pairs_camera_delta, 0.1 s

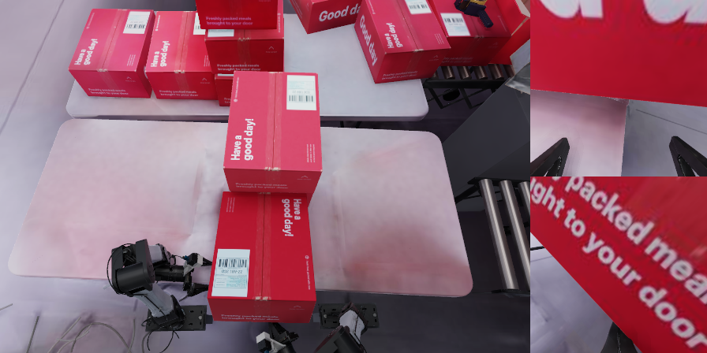R 19 475 1039, -42 -71 57, 74 -63 -24, 0. L -204 364 1151, 95 15 28, 10 70 -71, 94. Camera 1248, 1 -42 -91

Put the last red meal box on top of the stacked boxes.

R: position x=-9 y=-16 z=-25 rotation rx=+6.5 ry=-1.2 rz=-3.8 | L: position x=+2 y=+0 z=-7 rotation rx=-2.3 ry=+1.0 rz=-1.0 grip=+1
